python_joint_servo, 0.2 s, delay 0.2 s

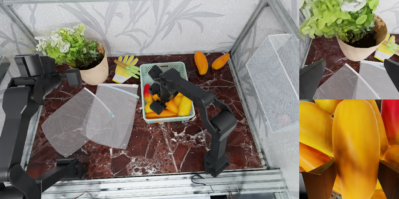R joints 33 112 85 -63 3 -14, 311 -118 59, 3 -5 -100, 73 -68 6, 48. L joints 1 70 74 -44 0 -1, 353 312 285, 76 2 -65, 3 -100 1, 86. Camera -40 -22 834, 43 -1 -90, -4 -100 0
right.servo_j([0.568, 1.960, 1.478, -1.094, 0.057, -0.248])
right.gripper.move(0.048)
left.servo_j([0.014, 1.224, 1.298, -0.776, -0.008, -0.019])
left.gripper.move(0.086)

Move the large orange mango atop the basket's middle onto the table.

right.servo_j([0.565, 1.933, 1.616, -1.259, 0.057, -0.251])
right.gripper.move(0.042)
